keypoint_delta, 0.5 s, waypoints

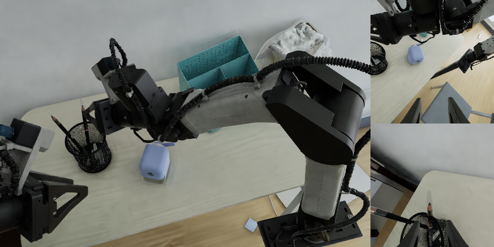R -196 602 409, -79 49 36, 59 48 65, 34. L -167 475 182, 63 59 50, 77 -41 -48, 34. Camera 739, 1 85 53, 100 -1 0

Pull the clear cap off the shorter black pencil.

R477509510496495496500500502 L500500500503498498496502502
